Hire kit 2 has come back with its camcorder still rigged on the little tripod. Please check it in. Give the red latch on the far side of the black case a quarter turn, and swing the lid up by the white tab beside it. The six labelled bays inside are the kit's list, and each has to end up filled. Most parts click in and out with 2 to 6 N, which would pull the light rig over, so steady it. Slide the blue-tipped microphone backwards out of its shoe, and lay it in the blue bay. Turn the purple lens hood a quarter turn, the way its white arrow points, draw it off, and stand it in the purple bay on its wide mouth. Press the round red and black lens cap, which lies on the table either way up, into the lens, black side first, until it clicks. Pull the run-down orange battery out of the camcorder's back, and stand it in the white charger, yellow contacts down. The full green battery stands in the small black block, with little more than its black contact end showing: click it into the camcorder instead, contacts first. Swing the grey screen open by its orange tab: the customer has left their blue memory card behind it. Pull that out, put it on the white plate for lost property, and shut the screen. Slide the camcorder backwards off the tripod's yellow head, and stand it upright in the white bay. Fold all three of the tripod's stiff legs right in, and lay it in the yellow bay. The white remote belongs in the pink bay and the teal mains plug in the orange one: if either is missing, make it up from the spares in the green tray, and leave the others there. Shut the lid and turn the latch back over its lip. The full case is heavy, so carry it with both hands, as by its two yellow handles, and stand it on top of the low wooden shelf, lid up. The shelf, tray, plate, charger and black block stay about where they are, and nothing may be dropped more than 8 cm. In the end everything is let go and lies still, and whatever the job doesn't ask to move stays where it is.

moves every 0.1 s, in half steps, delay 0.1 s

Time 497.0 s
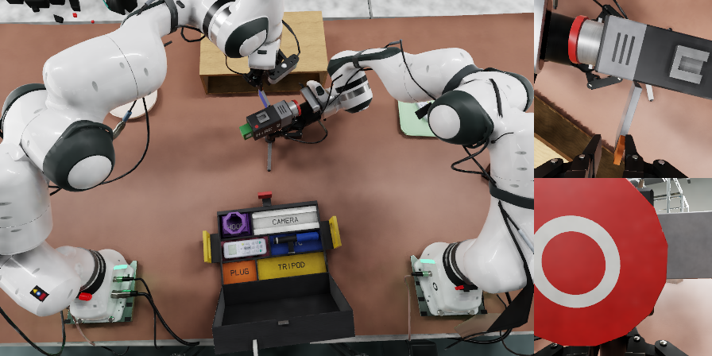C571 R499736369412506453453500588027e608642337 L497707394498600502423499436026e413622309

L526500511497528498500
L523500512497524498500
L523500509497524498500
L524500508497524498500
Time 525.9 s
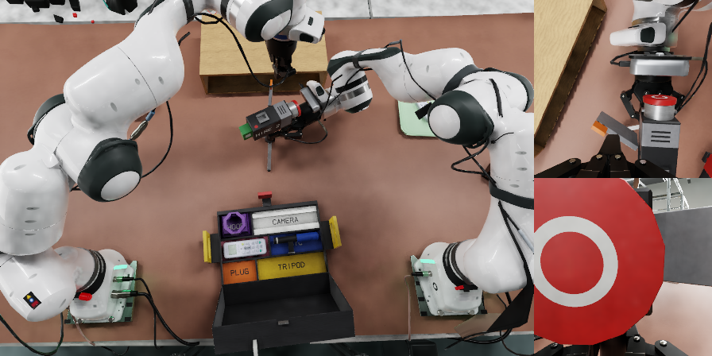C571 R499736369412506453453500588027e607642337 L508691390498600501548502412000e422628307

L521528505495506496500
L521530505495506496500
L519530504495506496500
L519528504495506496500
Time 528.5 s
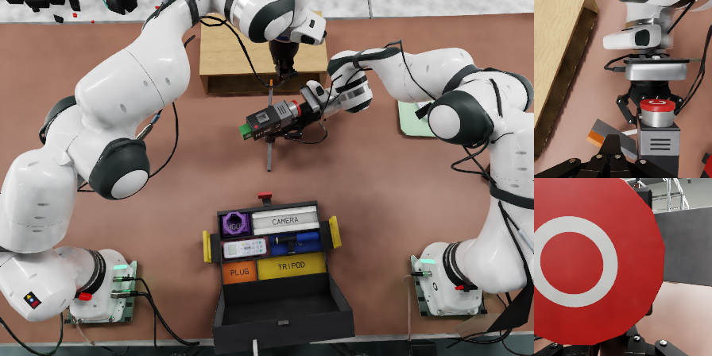C571 R499736369412506453453500588027e607642337 L510694391499600499545499411000e423633309

L506500502
L504524501
L504548501
L501568498
L498576496
L494570495
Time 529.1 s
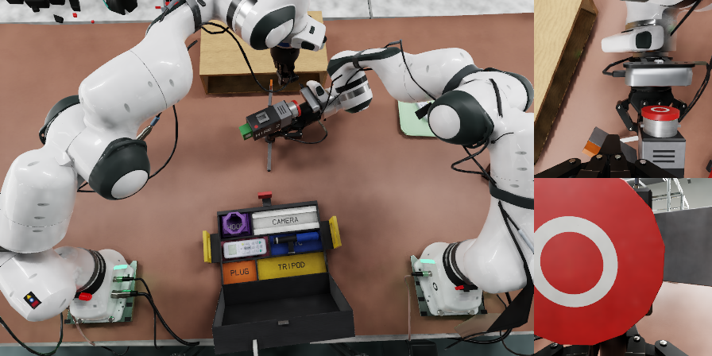C571 R499736369412506453453500588027e607642337 L511701391500600500544500410000e423633309

L491562496
L482548497
L474538499
L458520500
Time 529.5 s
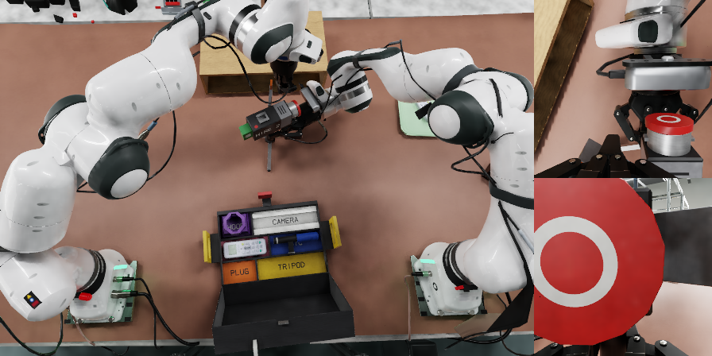C571 R499736369412506453453500588027e607642337 L510711391500600499544499410000e423632309

L448506500
L441496497
L439492493
L437492484
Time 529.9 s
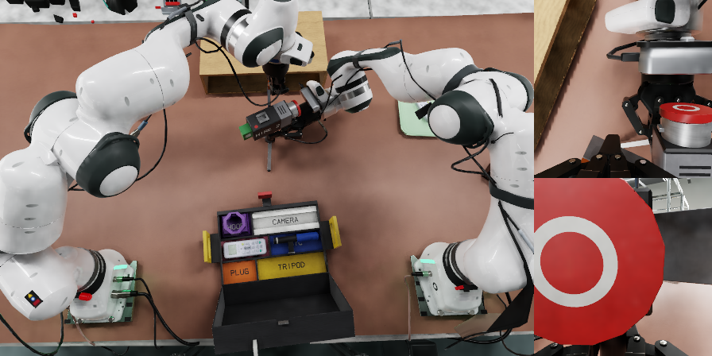C571 R499736369412506453453500588027e607642337 L504714392500600499545500411000e419627308

L439494478
L442496471
L445496463
L453496456
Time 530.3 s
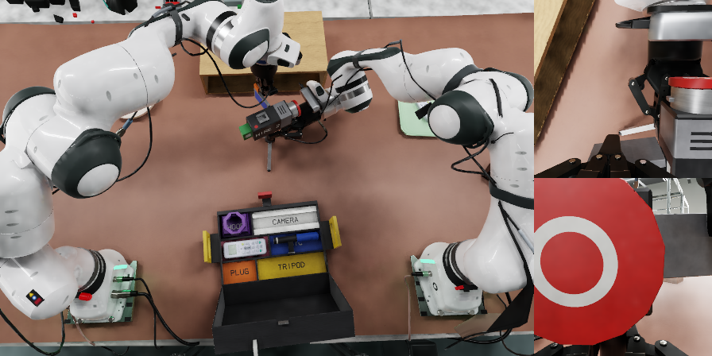C571 R499736369412506453453500588027e607642337 L496713390500600499545499411000e414620305

L457494450
L468494445
L476494444
L489494450
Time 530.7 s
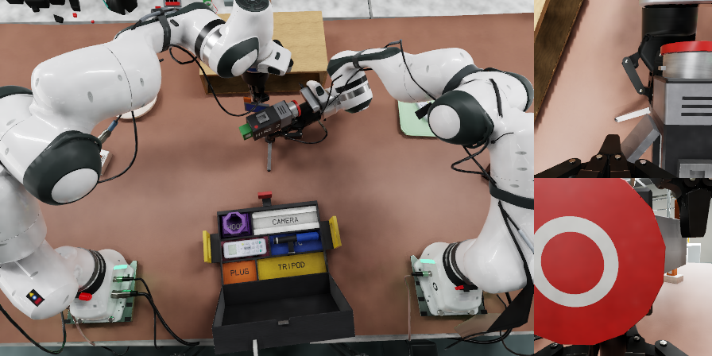C571 R499736369412506453453500588027e607642337 L490713383499600499545499411000e410613301

L498494459
L505494466
L508496471
L510496480
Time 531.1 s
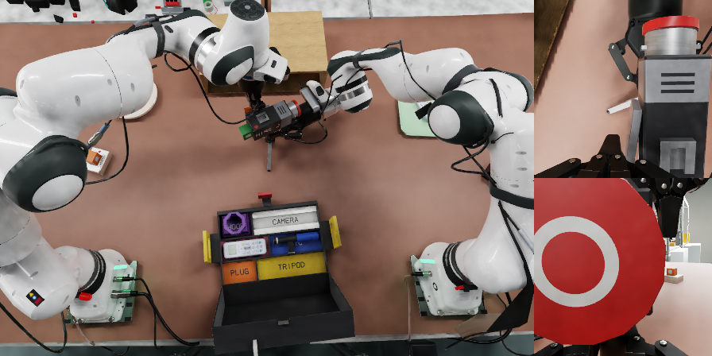C571 R499736369412506453453500588027e607642337 L489713378499600499544499410000e408610298

L511494485
L509494491
L509492494
L511492495
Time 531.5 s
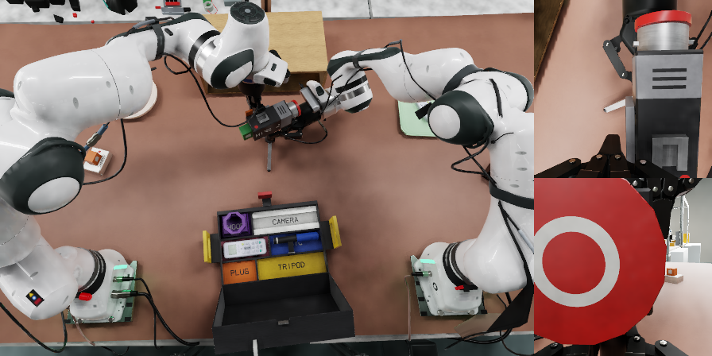C571 R499736369412506453453500588027e607642337 L489714377499600499543499410000e407609297

L511492495
L506466502
L501438508
L509424501501498498500
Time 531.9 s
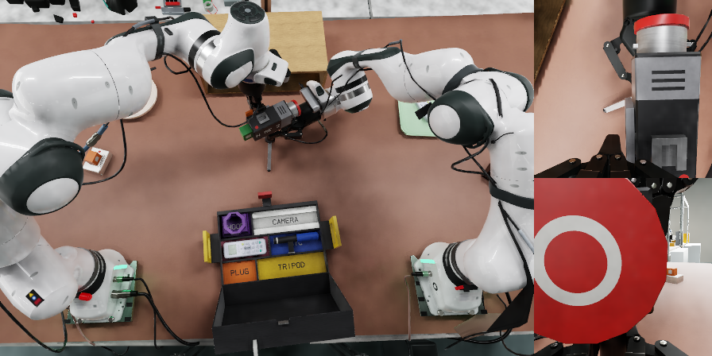C571 R499736369412506453453500588027e607642337 L490711377500600499544499410000e407608296

L517418490502498497500
L525438479502498497500
L527462473501500496500
L525482471501500496500
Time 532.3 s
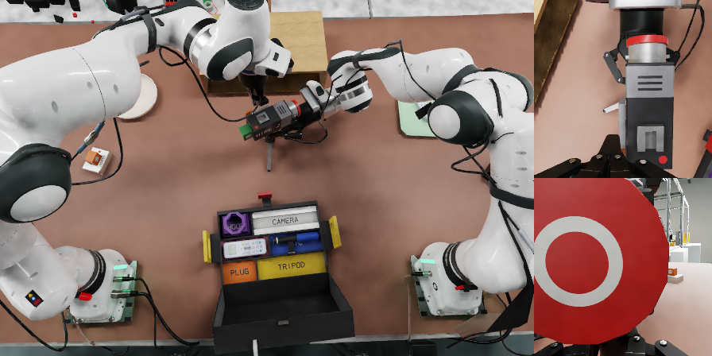C571 R499736369412506453453500588027e607642337 L493700374503600501545500411000e405606293

L514498483
L509502487
L509500491501498498500
L511498491502498497500
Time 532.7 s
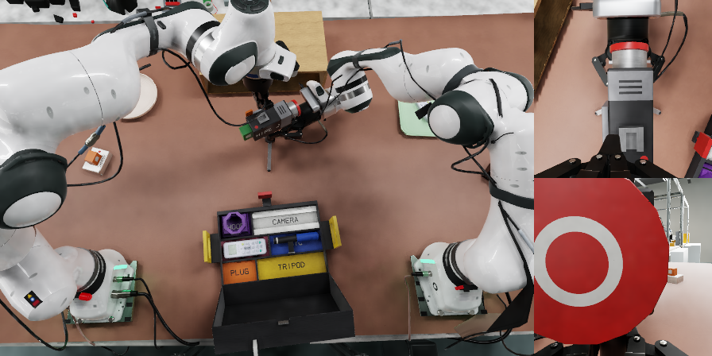C571 R499736369412506453453500588027e607642337 L495700371504600501545499411000e405605291

L513496489
L511494488502500497500
L511494488502500497500
L507496493
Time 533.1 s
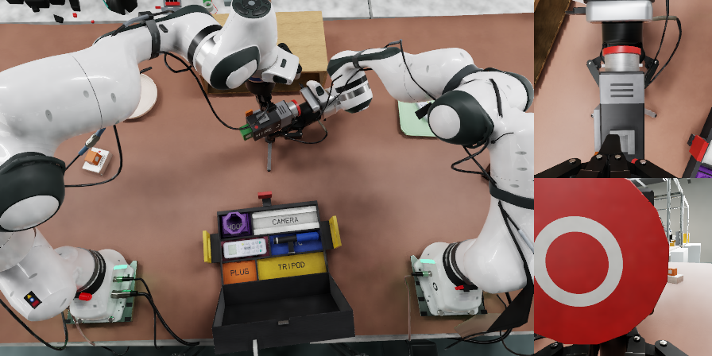C571 R499736369412506453453500588027e607642337 L498699369505600502545499411000e405605290

L504498498502500497540
L500500503501500498540
L498500503501500498540
L498500503500500500540
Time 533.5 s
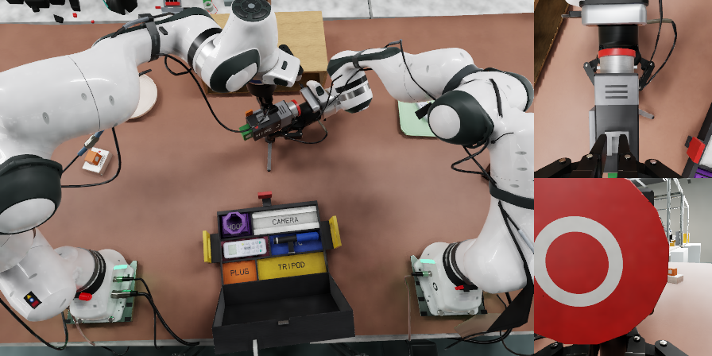C571 R499736369412506453453500588027e607642337 L498699368507600503545500411021e404604290

L499500504500500500540
L499500504500500500540
L499500504500500500538
L499500504500500500526
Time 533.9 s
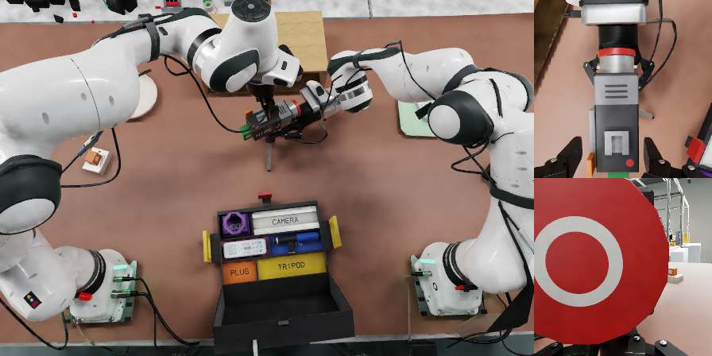C571 R499736369412506453453500588027e607642337 L498699368507600503545500411070e404604289

L499500504500500500514
L499500504
L499500504
L499500504
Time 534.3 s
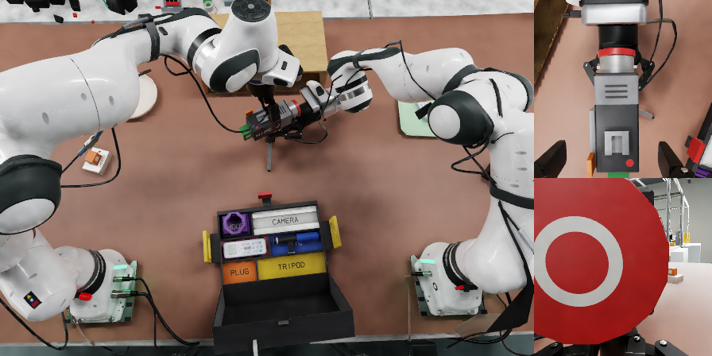C571 R499736369412506453453500588027e607642337 L498699368507600503545500411089e404604290

L499500504
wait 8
L503520502500498500500
L505540504
L506556502500496500500
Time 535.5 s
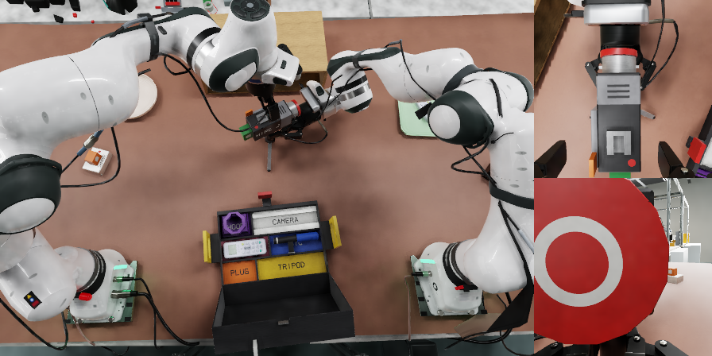C571 R499736369412506453453500588027e607642337 L498699369507600503545500411089e404604290

L506570502
L506574502
L504574501
L504568501
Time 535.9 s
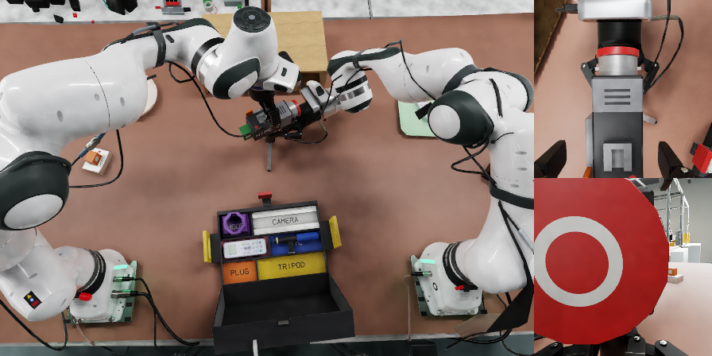C571 R499736369412506453453500588027e607642337 L499707369507600503545499411089e406606291

L503564502
L502556501
L502550501
L500536500
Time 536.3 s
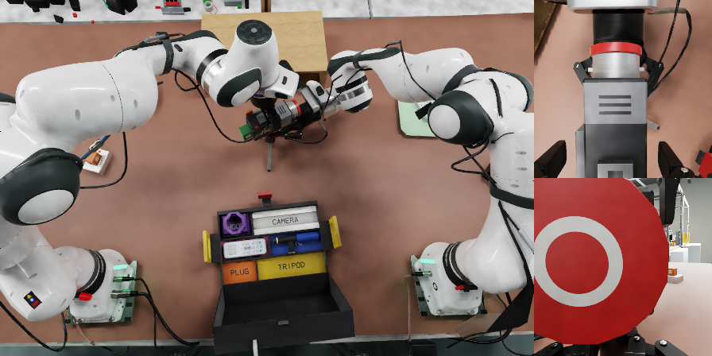C571 R499736369412506453453500588027e607642337 L500716369507600503546499411089e408608294

L500524500
L498514499
L497510500
L497510500
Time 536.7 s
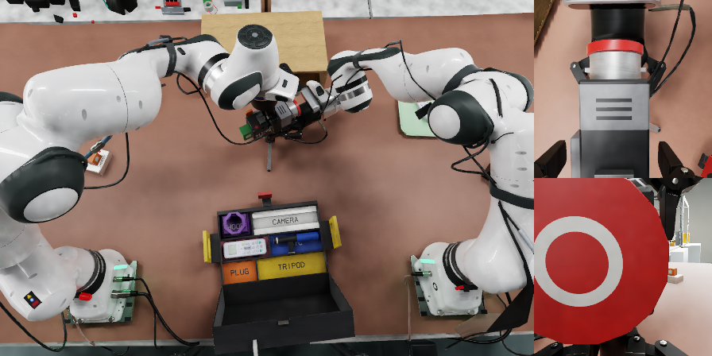C571 R499736369412506453453500588027e607642337 L500717369507600502546499411089e409609294

L497510500
L497510500502498501460
L497508500502498501460
L497506500502500501460
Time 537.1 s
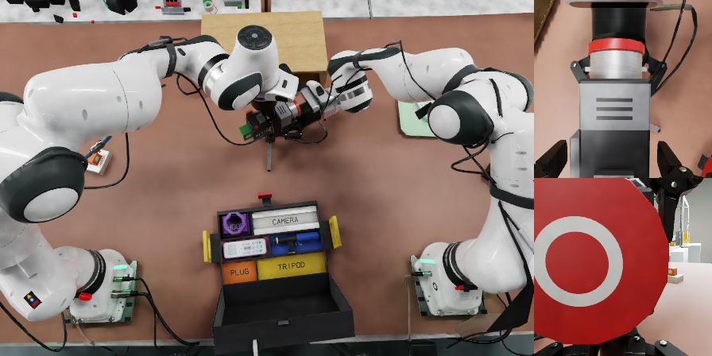C571 R499736369412506453453500588027e607642337 L500718369507600502547499412080e409609294

L500504500502500501460
L500502500502500501460
L500502500502500501460
L500502500502500501460
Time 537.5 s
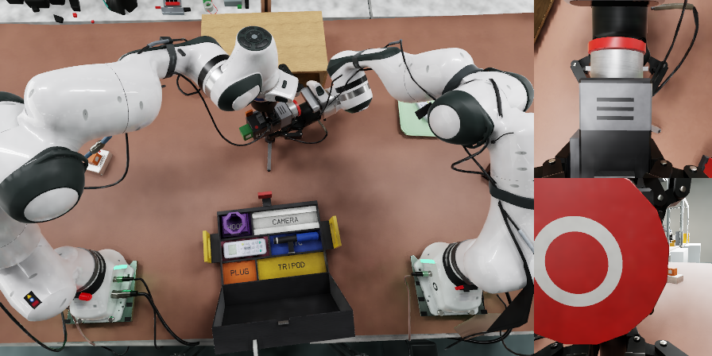C571 R499736369412506453453500588027e607642337 L500718369507600503547499412066e409609294

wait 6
L494502498499500504490
L491502496496500509490
L480502490493500513490
L472502485491500516490
L461502479490502517490
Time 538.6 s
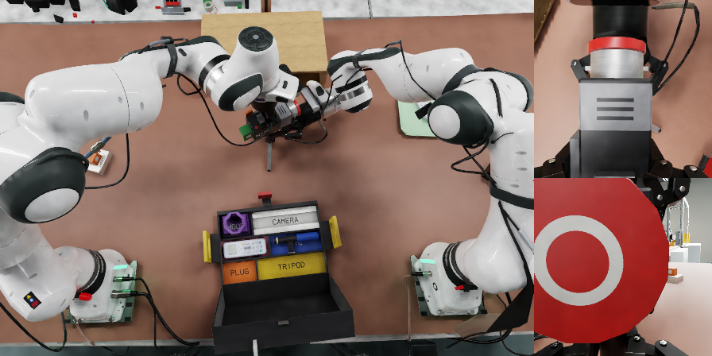C571 R499736369412507453453500588027e607642337 L500718369506600503547499412066e409609294

L450502474490502517490
R504500501 L443504469490502517490
R506500502 L436504466490502517490
R508502503 L432504464490502517490
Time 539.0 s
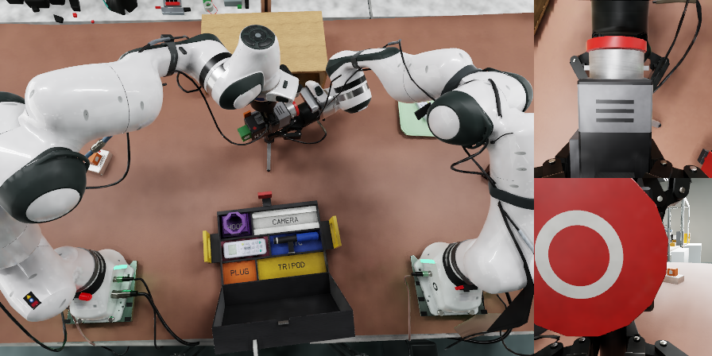C571 R498736368412506453453500588027e607642336 L498718368504600501548499412066e409609294

R508502503 L429504461491502516490
R509502504 L429504461492502514490
R508502503 L432504464493502513490
R508502503 L435504463495502511490
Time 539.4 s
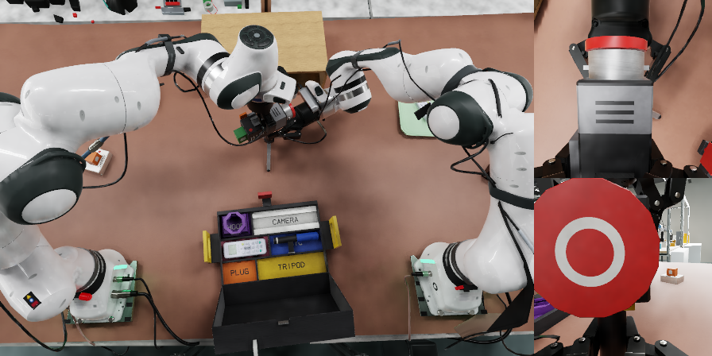C571 R498736368412507453453500588027e607642336 L494718367501600499548499412066e408608293

R506500502 L437502464496502509490
R508502503 L437502464496502509490
R508502503 L437502464495502511490
R509502504 L440502467495502511490
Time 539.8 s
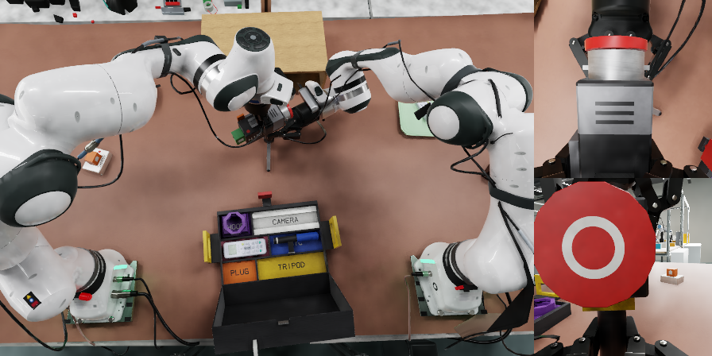C571 R498735368412506453453500588027e607642336 L493718366501600500548499412066e407607293

R512504504 L442504468495502511490
R512504504 L445504470495502511490
R514504505 L445504470495502511490
R514504505 L445504470495502511490
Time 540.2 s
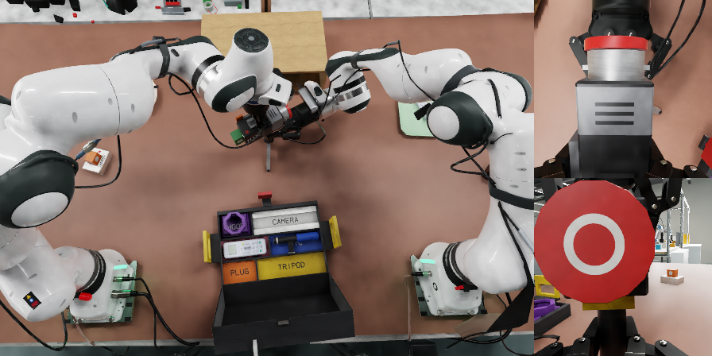C571 R497735368412506453453500588027e607642336 L493718366501600500548500412066e407607292

R514504505 L447504471495502511490
R514504505 L447504471495502511490
R514504505 L447504471495502511490
R514504505 L447504471495502511490
R514504505 L447504471495502511490
R514504505 L447504471495502511490
R514504505 L447504471495504511490
R514504505 L447504471495502511490
R514504505 L447504471495502511490
R514504505 L500500500500500500490
R514504505
R514504505
R512504504 L497500498
R509504501 L494500495
R508504499 L493500493
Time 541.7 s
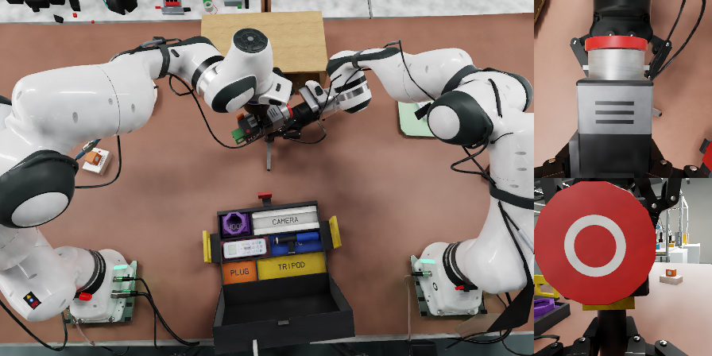C571 R498735369412506453453500588027e607642336 L493718366503600501548500412066e407607292

R508504499 L493500493
R508504499 L502500497499502502490
R508504499 L510500503498502499490
R508504499 L516502504
R508504499 L523502506501502496490
R508504499 L527502510
R506502499 L529502511501504496490
R504502498 L532502511502504494490
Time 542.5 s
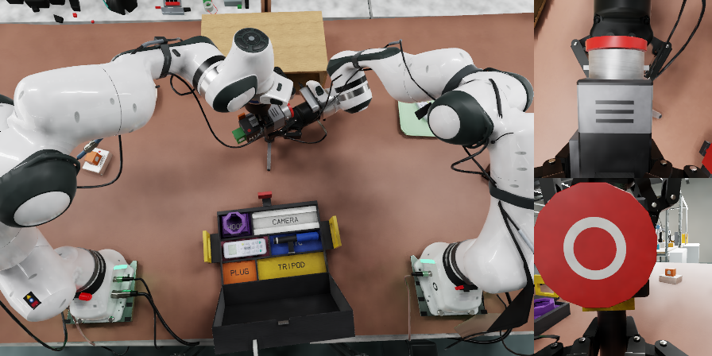C571 R498736369412506454454501589027e607642337 L494718367503600501548500412066e407607293

R502500497 L533502512502504494490
R501500496 L532502511502504494490
R499500494 L529502508502504494490
R497500493 L529502508502504494490
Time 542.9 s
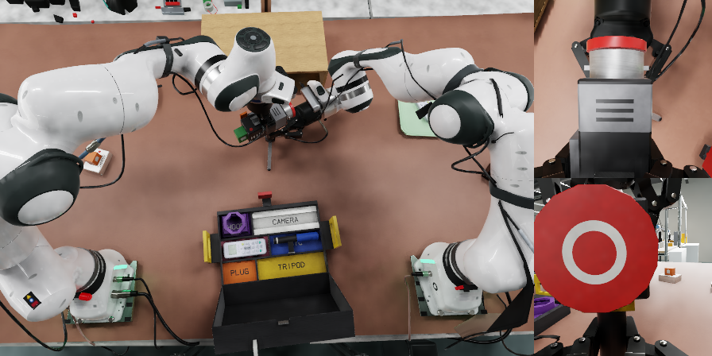C571 R499736369411506454454501589027e608642337 L496718368503600502548500412066e408608293

R497500493 L527502507502504494490
R497500493 L527502507502504494490
R497500493 L527502507502504494524
R497500493 L527502507502504494524
R497500493 L524502508501504496524
R495500494 L517502507501502496516
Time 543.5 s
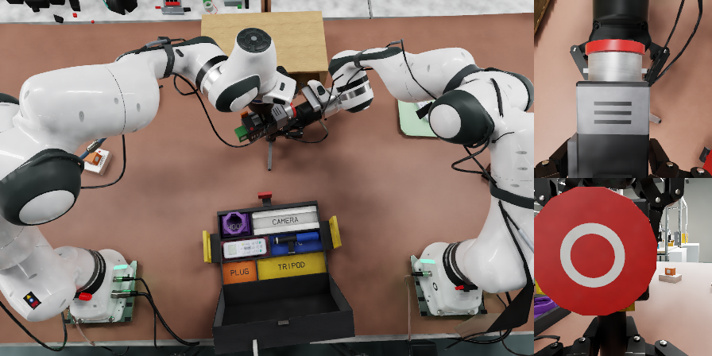C571 R500736369412506454454501589027e608642337 L498719368505600502547500412079e408608293

R495500494 L501496508
R495500494 L491490509
R495500494 L488488506
R495500494 L485490504
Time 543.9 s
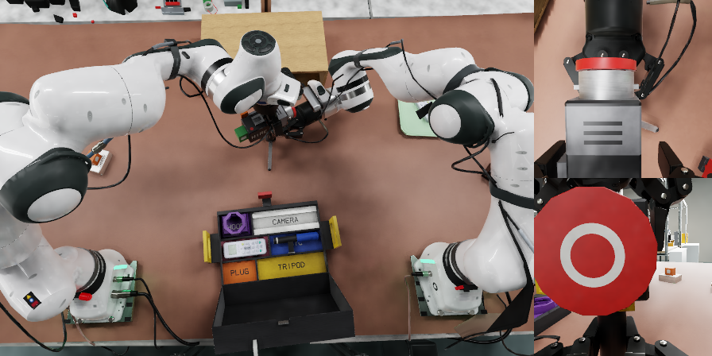C571 R500736369412506454454501589027e608642337 L501720369506600503546500411089e410609295

R495500494 L487492498
R495500494 L489494495
R495500494 L493494490
R495500494 L494494488
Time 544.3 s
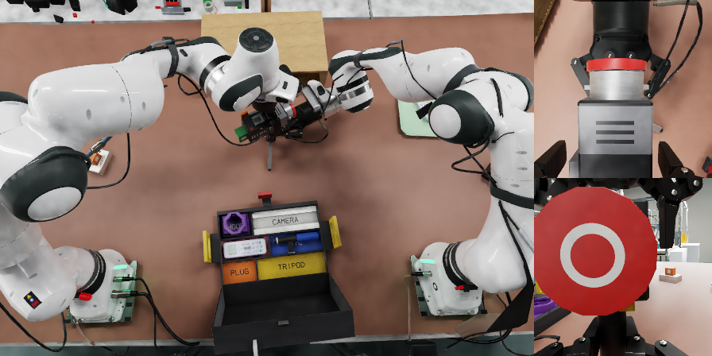C571 R499736369412506454454501589027e608642337 L500719370507600503546500411089e409609295

R496500495 L494494488
R497500498 L495496489
L497500490
L497502493
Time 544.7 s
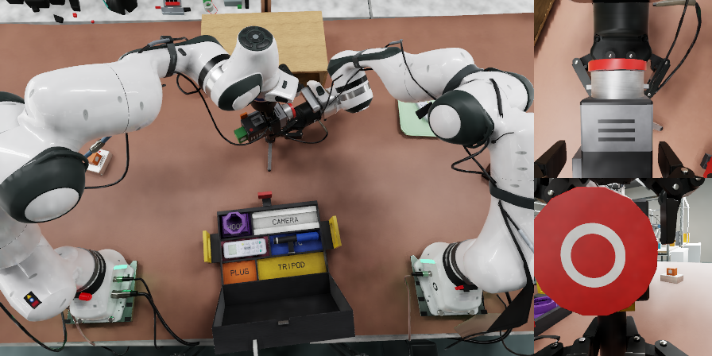C571 R499736369412506453453500588027e608642337 L499718369506600503547500412089e409609294

L501504496
hold
hold
L504500501
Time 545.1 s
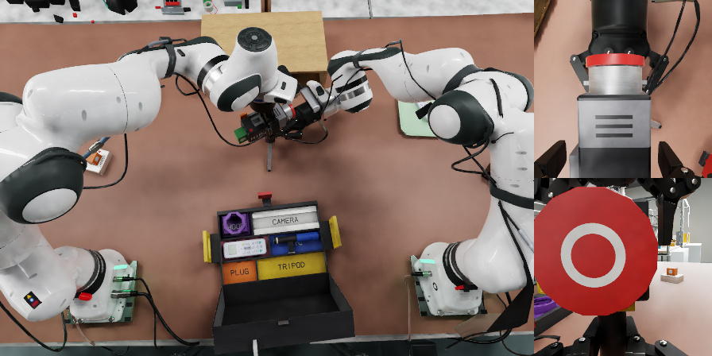C571 R499736368412506453453500588027e608642337 L499719369506600502547499412089e409608294

L504500501
L504500501
L504500501
L503500502
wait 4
R499500502500500500519 L500478500
R499500502500500500519 L498454499
R499500502500500500519 L496432499
R499500502500500500514 L492422497
